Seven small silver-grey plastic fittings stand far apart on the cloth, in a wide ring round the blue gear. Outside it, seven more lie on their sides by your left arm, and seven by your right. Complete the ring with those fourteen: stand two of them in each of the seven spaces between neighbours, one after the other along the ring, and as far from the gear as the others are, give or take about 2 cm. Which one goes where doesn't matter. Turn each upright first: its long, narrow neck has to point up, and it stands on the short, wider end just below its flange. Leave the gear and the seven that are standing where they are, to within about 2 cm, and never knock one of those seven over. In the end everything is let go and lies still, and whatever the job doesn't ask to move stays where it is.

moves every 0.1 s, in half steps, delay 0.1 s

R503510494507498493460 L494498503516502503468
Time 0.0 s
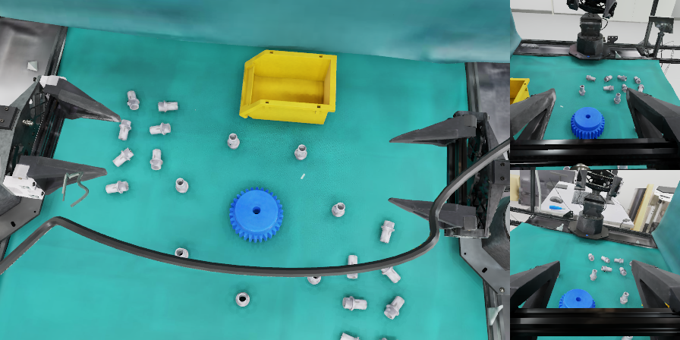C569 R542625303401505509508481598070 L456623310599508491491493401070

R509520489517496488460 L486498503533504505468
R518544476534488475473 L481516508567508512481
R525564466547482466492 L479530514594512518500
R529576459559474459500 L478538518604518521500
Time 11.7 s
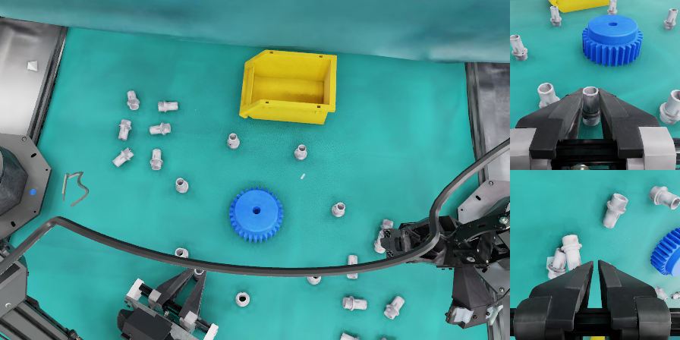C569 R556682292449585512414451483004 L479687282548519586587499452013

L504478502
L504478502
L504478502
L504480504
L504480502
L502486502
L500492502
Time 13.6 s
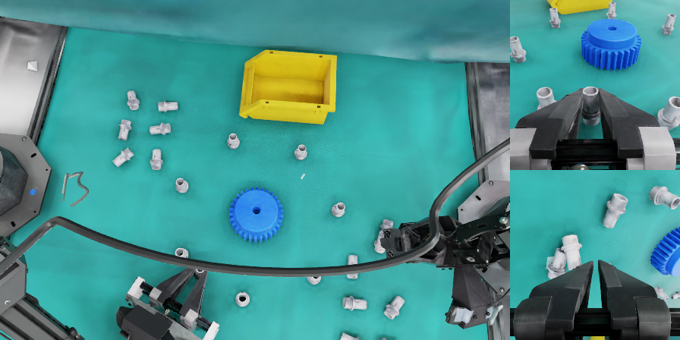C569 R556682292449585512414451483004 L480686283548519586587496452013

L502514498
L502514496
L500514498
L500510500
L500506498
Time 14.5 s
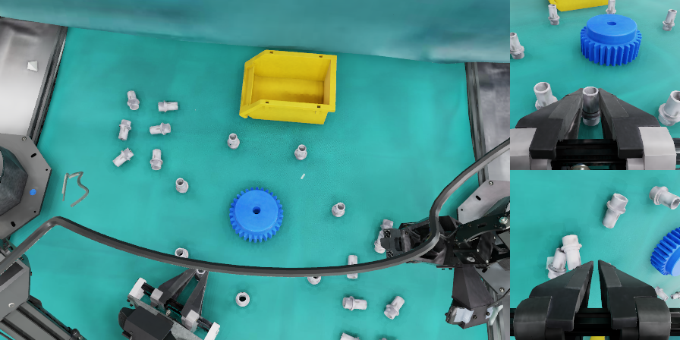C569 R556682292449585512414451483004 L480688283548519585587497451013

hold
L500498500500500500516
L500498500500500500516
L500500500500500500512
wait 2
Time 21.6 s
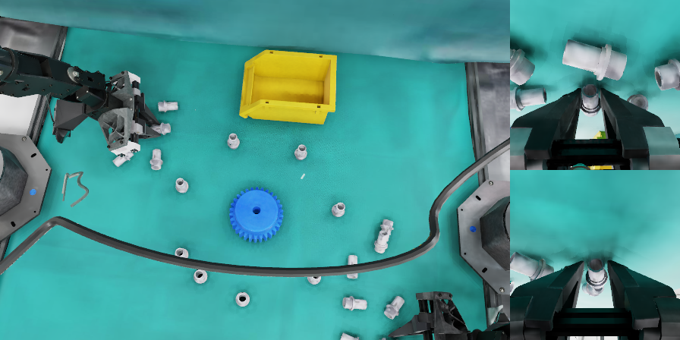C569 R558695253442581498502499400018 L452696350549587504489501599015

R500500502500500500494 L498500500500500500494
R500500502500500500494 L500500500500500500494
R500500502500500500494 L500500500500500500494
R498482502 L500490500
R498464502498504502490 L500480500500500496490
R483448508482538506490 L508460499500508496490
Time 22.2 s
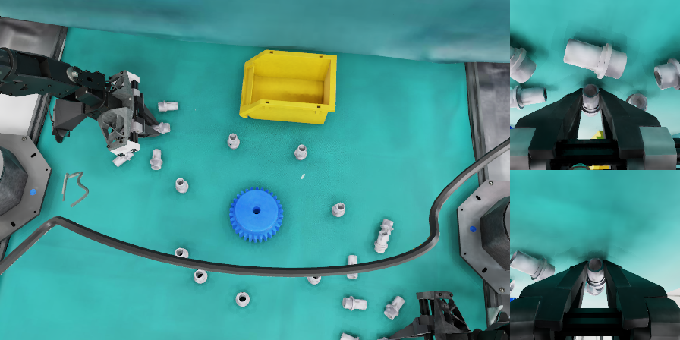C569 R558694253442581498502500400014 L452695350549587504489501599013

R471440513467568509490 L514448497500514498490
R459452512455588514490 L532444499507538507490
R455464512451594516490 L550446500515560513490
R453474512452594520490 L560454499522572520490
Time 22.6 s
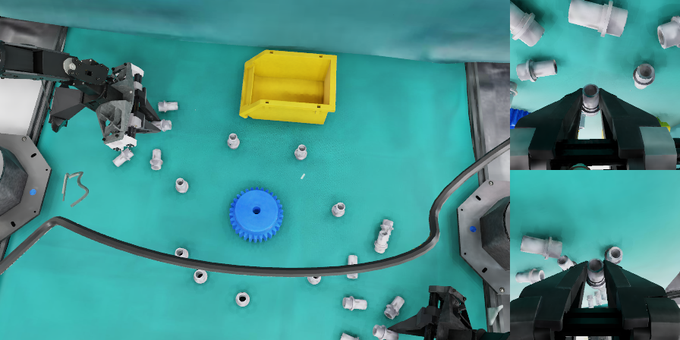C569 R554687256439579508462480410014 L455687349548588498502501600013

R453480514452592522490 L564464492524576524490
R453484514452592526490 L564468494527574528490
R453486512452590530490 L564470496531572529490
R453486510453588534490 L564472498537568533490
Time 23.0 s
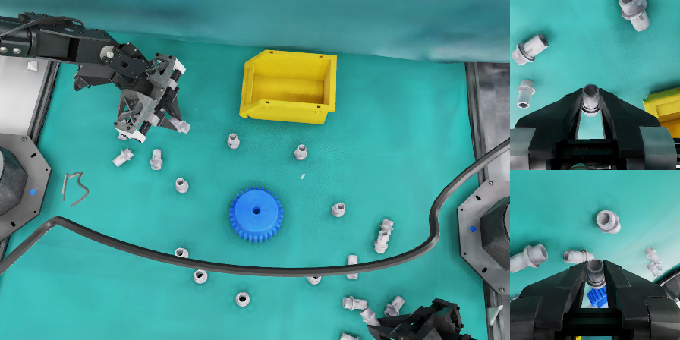C569 R548685260438575522425450457014 L465681347531595492546492588013

R453486512453588536490 L566472498541566533490
R451486512451586540490 L568472500545562532490
R451486512452586544490 L568470502549558534490
R451486512452582548490 L571470504555552533490
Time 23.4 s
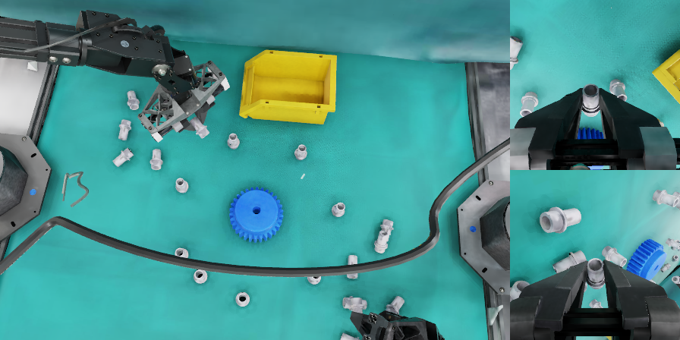C569 R541684263438570537431430518014 L476677345510599507579488560013

R451486512454582550490 L573470504559550533490
R451486512455580554490 L575470503565544532490
R451486512455578556490 L577470503569540530490
R449488515455576560490 L577476505573532528490
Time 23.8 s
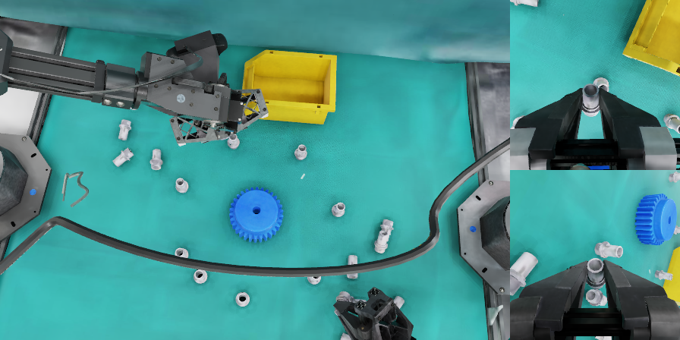C569 R535684266441564548470426561014 L485675345496593536594491534013

R449486515455574564490 L579482507574528524490
R449488515458574568490 L569508514568520516490
R449488515458572570490 L558534517559514511490
R449492515460568572490 L540546521539508505490
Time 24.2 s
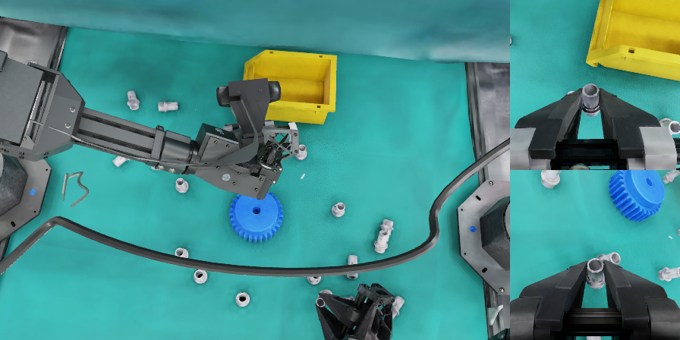C569 R526684269445557562539452579014 L498677345491567574599499513013

R449496515460566574490 L524548522522504498490
R453512514471550561490 L516532519510502495490
R461526513480536546490 L514520517506502495490
R473522508490518525490 L511508515504500496490
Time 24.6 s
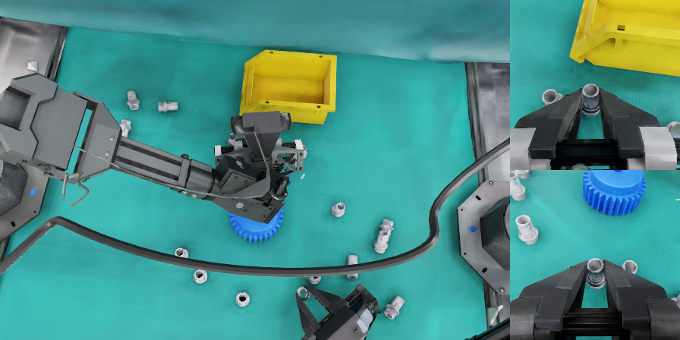C569 R520686272450551570576488564014 L501687346491557582599501510013

R480510504495506512490 L509500515503500494490
R486502499 L509494515503498494490
R492502499 L507496513
R494500497 L505494514
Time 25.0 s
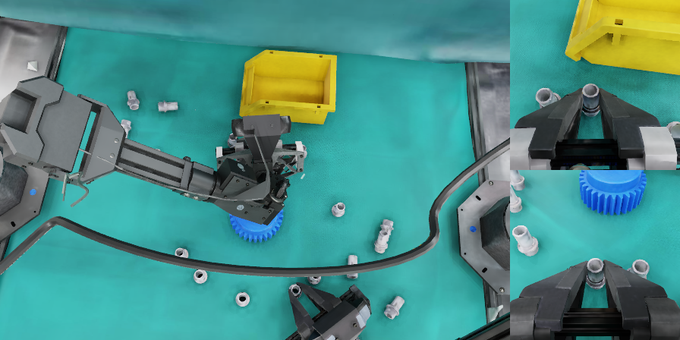C569 R517689274450547572582499558014 L501689347492556582600500509013

R494502499 L505494512
R494500497 L505494512
R494500497 L505494512
R494500497 L503496510
R494500497 L503496508
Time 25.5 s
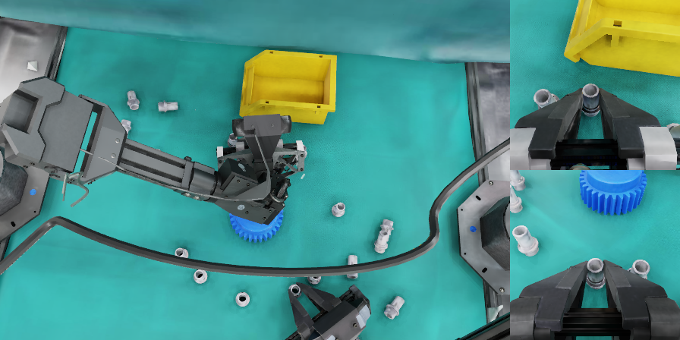C569 R517689274450547572582499558014 L502689347493556583600499510013

R494500497 L503494506
R494500497 L502496504
R494500497 L502496502
R494500497 L502496498
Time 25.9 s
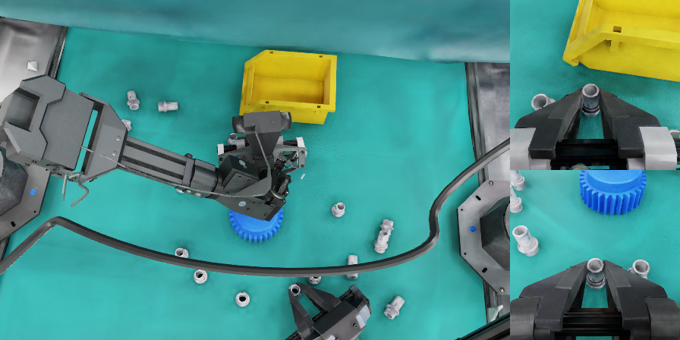C569 R517689274450547572582499558014 L502689348492556583599498510013

R494500497 L502496498
R494500497 L502496498
R494500497 L502496498
R494500497 L502496498
R494500497 L500498498
R494500497
R494500497 L502496496
R494500497498500500515 L502496496500502500515
R494500497498500500515 L500498498500502500515
R494496497498500502511 L500498498500500500512
R492490497
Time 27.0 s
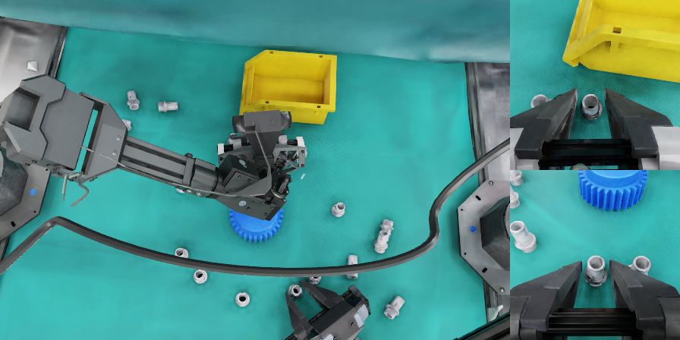C569 R517691274450549572582499558026 L502689349492556583599498511026

R494490499
R496492498
R496492500
R500478496 L501480494
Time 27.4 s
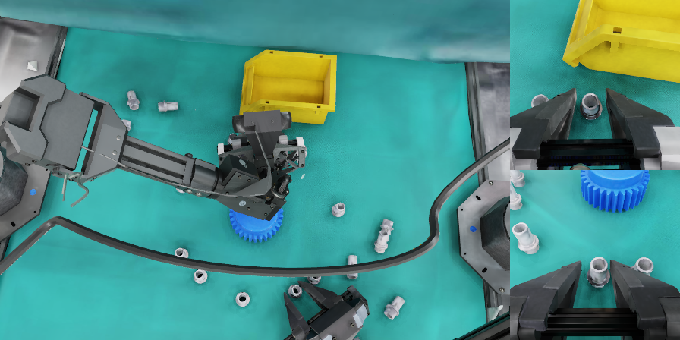C569 R516691274450548572582499558027 L502689349492556583599498511028

R503464492 L501460490
R517426490496504498500 L476436480473502510500
R531396485492508497500 L449422470448500523500
R565414508475524488500 L417446473420500527500
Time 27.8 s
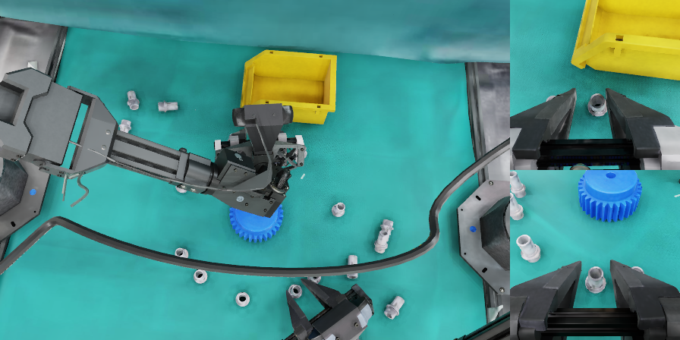C569 R518683274452549573583498556027 L500683346490562578599505509028

R593444534458540480500 L394480485404498529500
R610478559448554475508 L385504492395496517510
R615498572445562473508 L383514490392494510510
R611514573444568477500 L386518482393488493506
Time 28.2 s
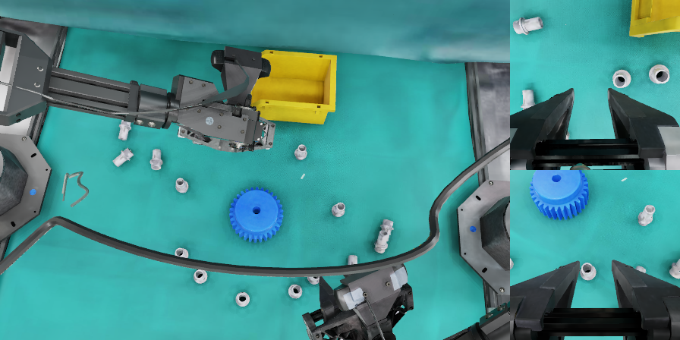C569 R530673278471567568592500539031 L484678342478589540597524498032

R608520567444570479500 L386520480394480483500
R600528559446572483500 L392524477403466470500
R593532554449572486500 L396528479412454464500
R565536534465550491500 L432534480441460471500
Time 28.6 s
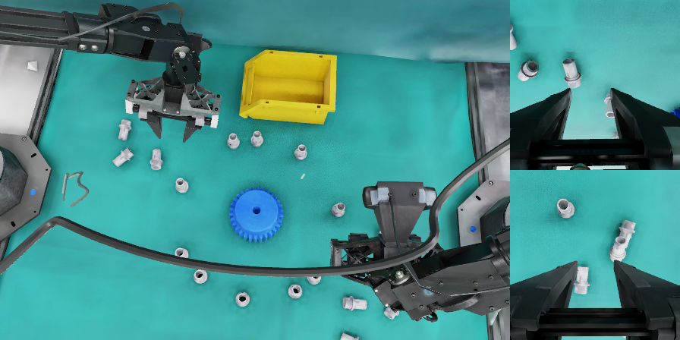C569 R549675292510590542599493491035 L461682340488595471599511493038

R538540517482528496500 L463540485466470483500
R520530500494508497500 L488530483483484493500
R512520497 L495518488492492499500
R510514497 L497514494494494501500
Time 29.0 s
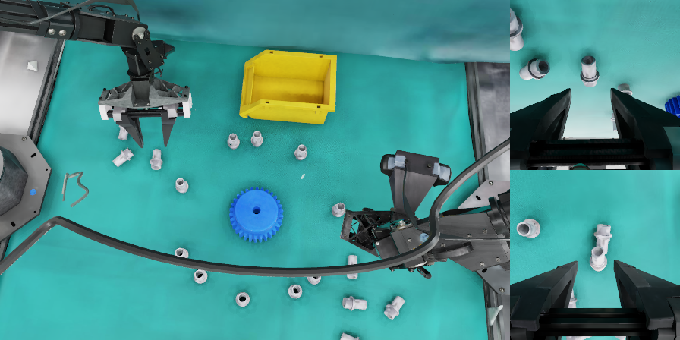C569 R555679296517594529596490475035 L455686338503588452600499506038

R510512497 L496512496494494503500
R510512497 L496512498496494502500
R510512497 L496512496496494502500
R506508497 L496512496496496502500
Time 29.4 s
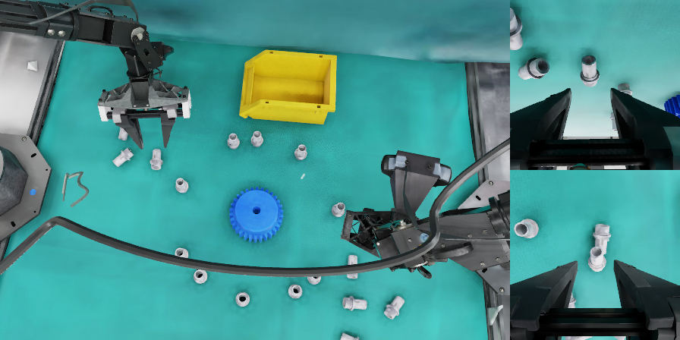C569 R555680296517594529596490475035 L454686337504587452600499507038

R504506500 L498508498
R502504500 L498504500
hold
hold
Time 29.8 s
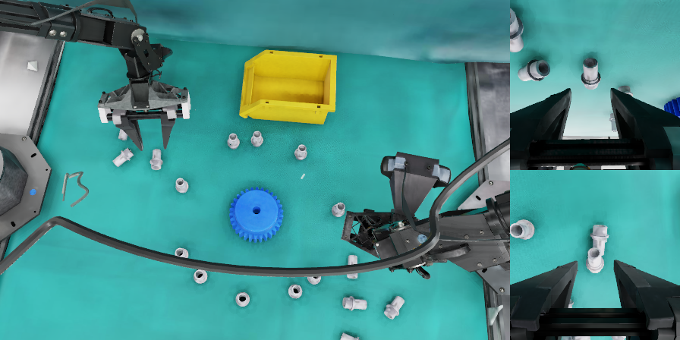C569 R556681296519594529596489475035 L454687337504587451600500508038

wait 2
R504510502 L500512496
R506522503 L499520492
R508534503 L497532492
R507540505 L499536490
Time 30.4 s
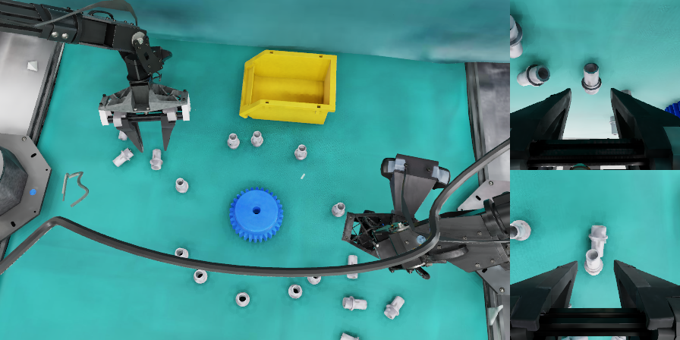C569 R557683296519594529596489475035 L454690337505587451600500509038

R502534504 L501532492
R500528504 L503526494
R498520504 L503518494
R498514504 L503512494
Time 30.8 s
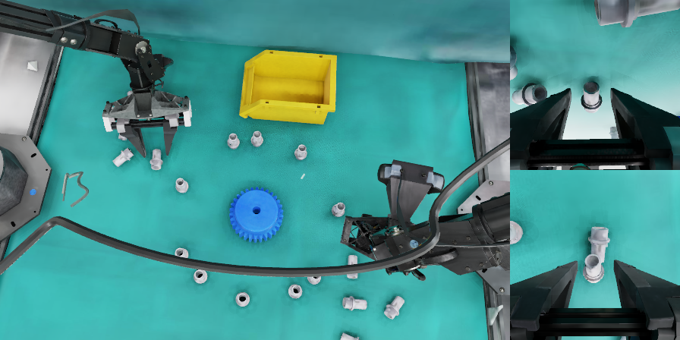C569 R557689296519594529596489475035 L454695337505587451600500510038

R500508504 L503506494
R500504504 L501502492
L501500492
L501500494
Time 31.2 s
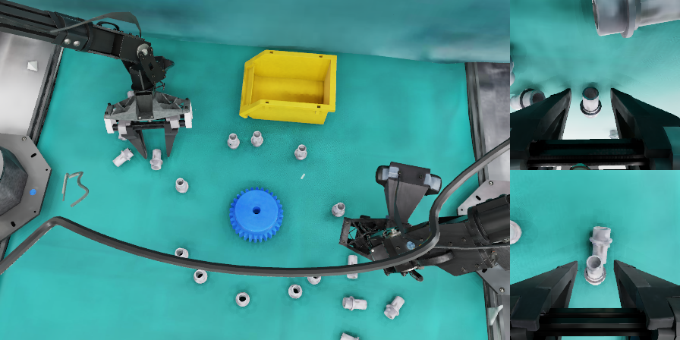C569 R557690296518594529596489475035 L454696337505587451600500510038

L501500494
L501500494
L500500496
hold
hold
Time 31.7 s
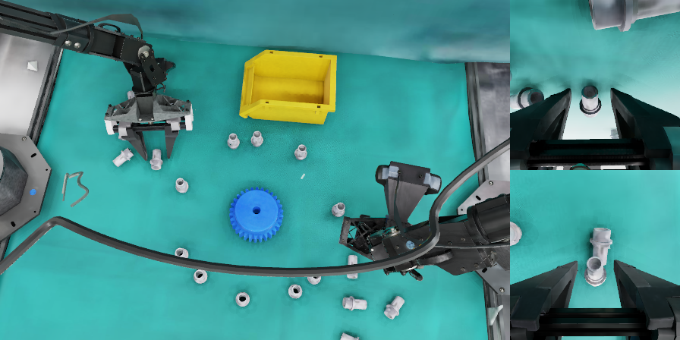C569 R557690297519594529596489475035 L454696336504587450600500509038

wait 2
R500498500500500500472 L500498500500502500469
R500500500500500500472 L500498500500502500469
R500500500500500500485 L502498502502500500482
R500500500500500500494 L502498500500500500494
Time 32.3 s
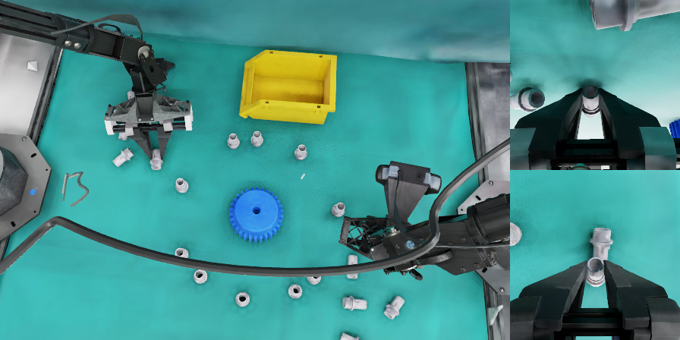C569 R557690297519594529596489475014 L454696336504587450600500508013

R500500500500500500494 L502500502500500500494
R500500500500500500494 L502498502500500500494
L502480502
L502462502
L511422487508512505490
L517390470515524511490
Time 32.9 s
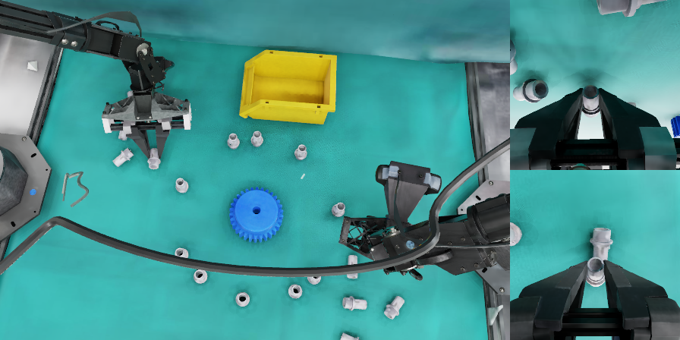C569 R557690297519594529596489475014 L454693335502587450600502507013

R497488494 L531400439532546519490
R495478490 L537426420544558526490
R477448488502498502490 L542452410558562525490
R455420488506498503490 L544464410566558520490
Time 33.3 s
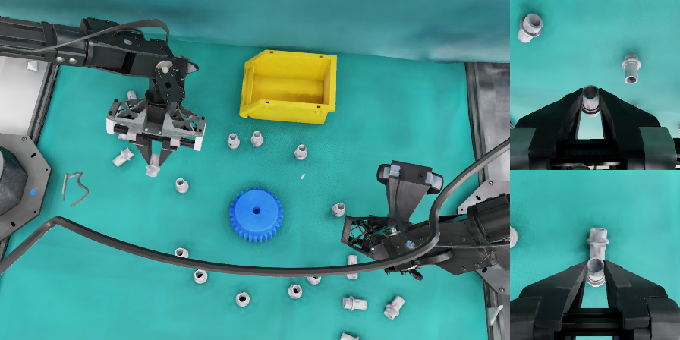C569 R558689297521593530596487474014 L458678324479593471597516483013

R431420516516496503490 L548472409573552512490
R418432545524496500490 L552474407579546503490
R410450570532498497490 L556478403583540487490
R409460584534500497490 L559478400586536474490
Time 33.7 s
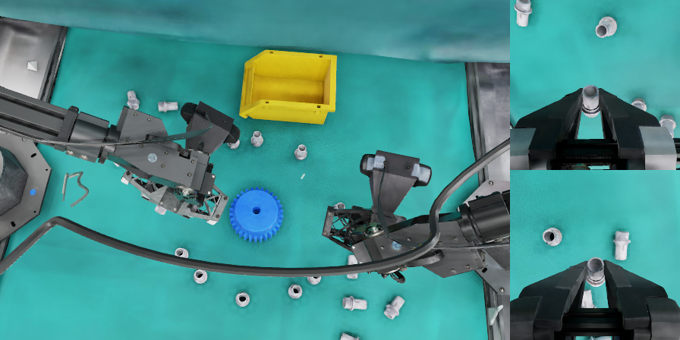C569 R547677301521589540596490474014 L466673307471593522588535467013

R409466588536500497490 L563480396587528460490
R410468590536500495490 L567482396584524448490
R408472590536500495490 L569490396576520433490
R410474592536500497490 L569498396570518424490
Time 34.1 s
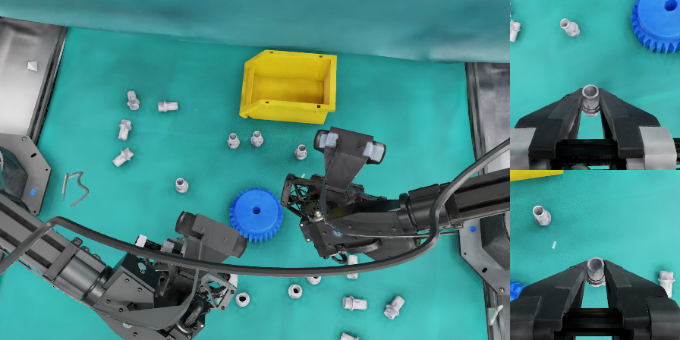C569 R532673316525578558595491471014 L476671288499573569591530470013

R412482596538502499490 L562536424552514429490
R412488596538502499490 L552570451537512441490
R426516589534504501490 L539576487521508464490
R437540582528502504490 L527564506509504483490
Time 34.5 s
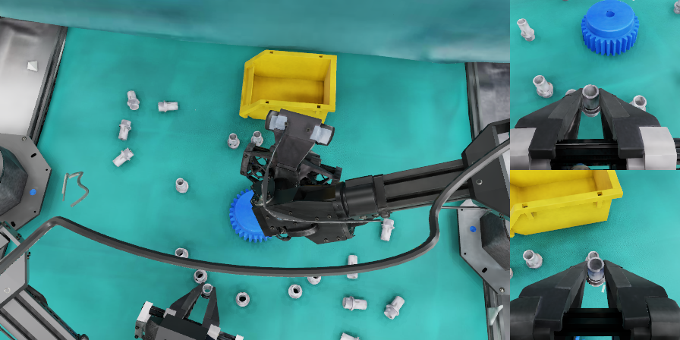C569 R518673332528563573595495468014 L484680274528544585595503467013

R459556560518500504490 L517538509501500492490
R475562540510500505490 L515520509
R486548521505500506490 L513504509
R487534513 L513496507
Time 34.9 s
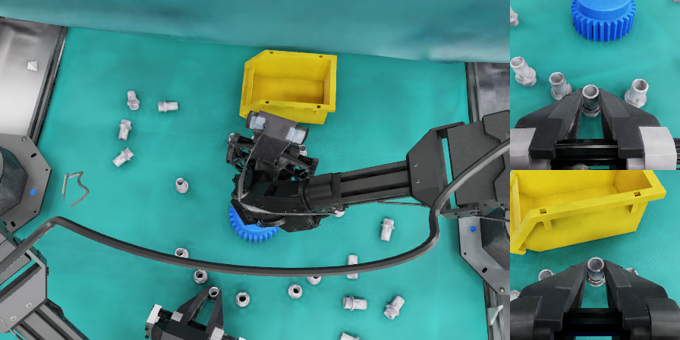C569 R514686342530555578594497466014 L485689274531541586594500466013

R487516509 L511490507
R489506507 L511490507
R490500505 L511490507
R492500503 L511490507
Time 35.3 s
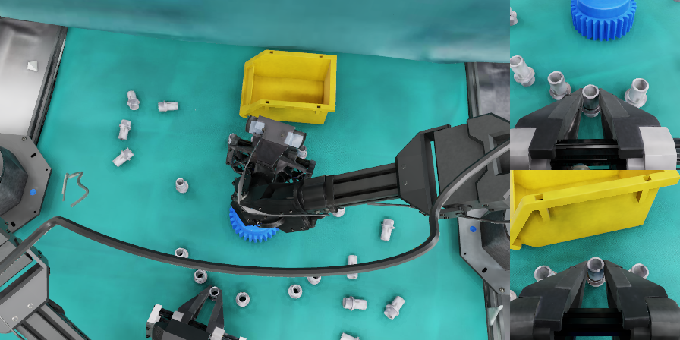C569 R513690343530554579594498466014 L486689274531541586594500466013

R492498503 L510492505
R492498503 L506492501
R492498503 L502496500
R492498503
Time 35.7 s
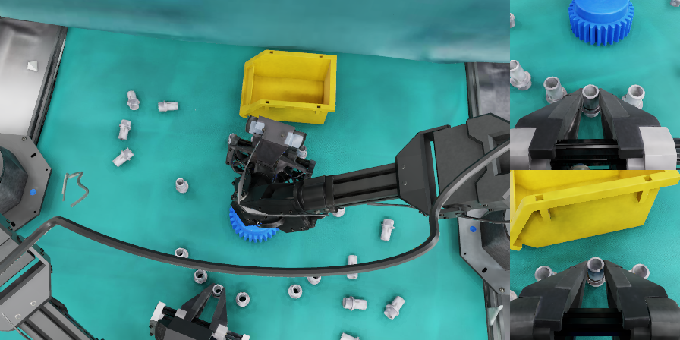C569 R513690343529554579594499466014 L487689275531541586594499467013

R492498503
R492498503
R492498503
R492498503
R492498503
R492498503
R492498503
R492498503498498502515 L500498500500502500515
R492498503498498502515 L500498500500502500515
R494496503498500504511 L500498500500500500512
R494490501
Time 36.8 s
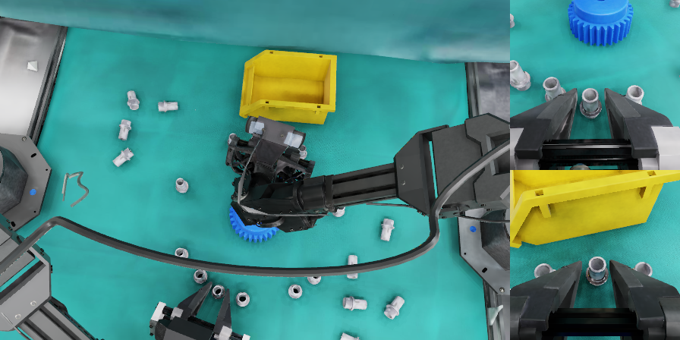C569 R513691344529555578594499466027 L487688275531541586594498467026

R494490501
R494490499
R496490498
R496482496
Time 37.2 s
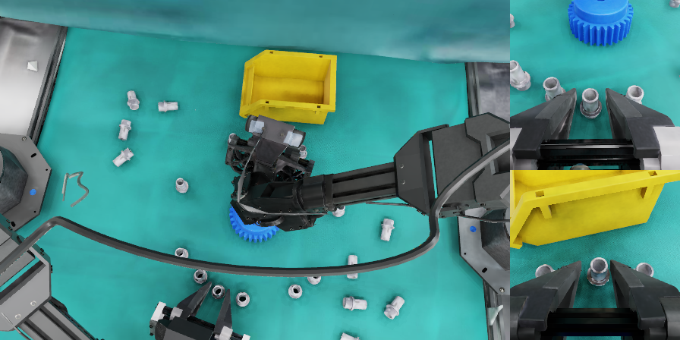C569 R513691344529555578594499466028 L487688275531541586594498467027

R495474494
R499456484494500501500
R502442472486498499500
R514448449466496499500 L498480496
R528464431448494499500 L495462492
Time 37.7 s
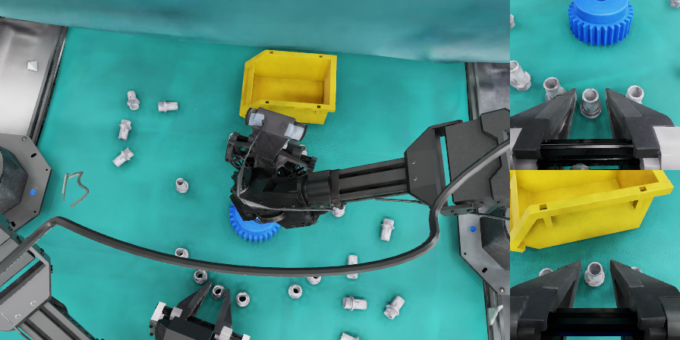C569 R513685341530560574594496466028 L487688275531540586594498467027

R539482422436492500500 L479430510495500516500
R545494420432494502500 L462408527491498535500
R547500420430494504500 L446430573479494552500
R551504423430496506500 L436464612471488561500
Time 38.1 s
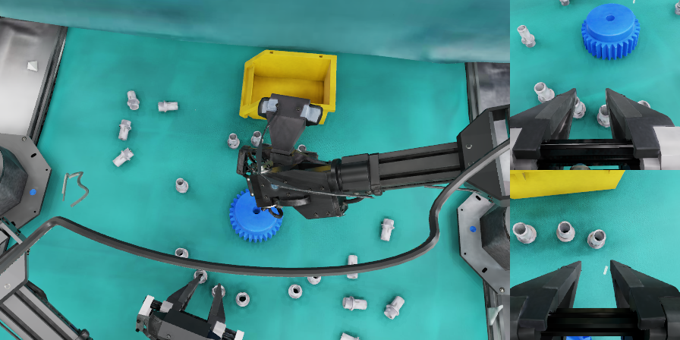C569 R519681328526583549596484476028 L482676277525547584594511466027

R551504423433498510511 L434496638459480560500
R551506421435498514511 L430510643453476556500
R549508417435500516506 L430518637446472545500
R551508417435502518500 L429520631443468537500
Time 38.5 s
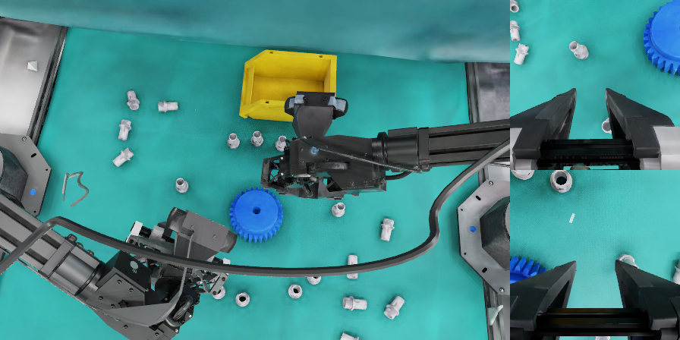C569 R526681316521596517597481486038 L473673298499568574589534469027

R551510417439506519500 L431522625440462523510
R551510417441510519500 L433524622439458513510
R551514413446512521500 L436526618442452503506
R551514413448514523500 L440526616445448495500
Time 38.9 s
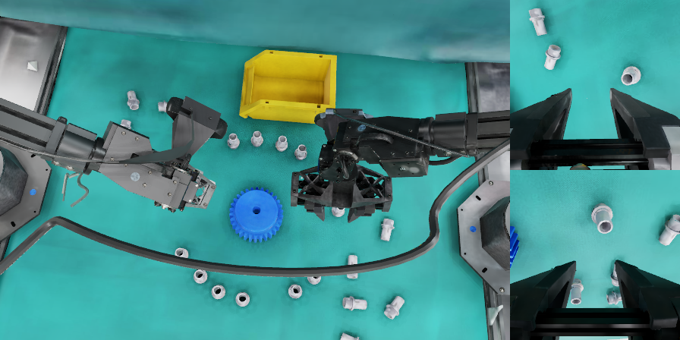C569 R536681300507597476599490491038 L459676324472588537589539475037

R544520426458514520500 L442526612450446484500
R535526439467514515500 L444528611454444478500
R523530460480512506500 L447528609459442471500
R514530477490508501500 L448530611465440467500
